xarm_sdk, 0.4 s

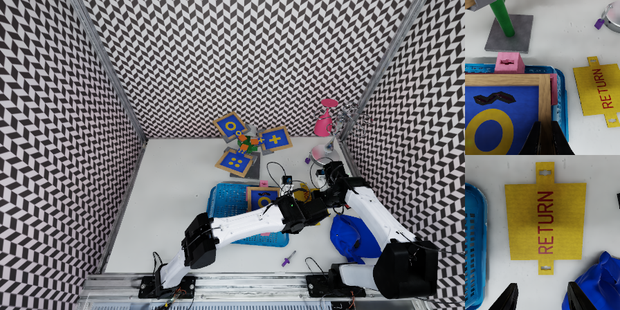R 275 -289 113, 25 1 -97, 6 -100 0, 51. L 249 -117 182, 71 -2 -71, -4 -100 0, 12. Camera -107 58 905, 63 1 -78, -1 -100 -1
right.set_servo_cartesian([275.1, -288.5, 113.2, 180.0, -14.2, 3.5])
right.set_gripper_position(456)
left.set_servo_cartesian([248.6, -116.6, 182.0, -179.6, -45.0, -2.5])
left.set_gripper_position(112)

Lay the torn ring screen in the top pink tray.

right.set_servo_cartesian([275.2, -288.5, 113.4, 180.0, -14.3, 3.5])
right.set_gripper_position(466)
left.set_servo_cartesian([249.1, -117.8, 176.4, -178.7, -44.6, -3.9])
left.set_gripper_position(0)
